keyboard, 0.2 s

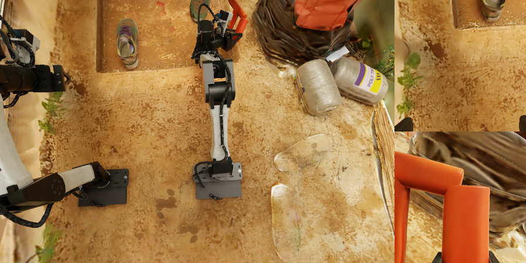R 200 744 635, 88 9 47, 47 -41 -78, 36. L -408 541 292, -2 88 48, 100 0 4, 94. Camera 853, 3 97 25, 100 -3 0

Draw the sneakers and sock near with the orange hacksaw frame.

R> d4 f3 w23 x36
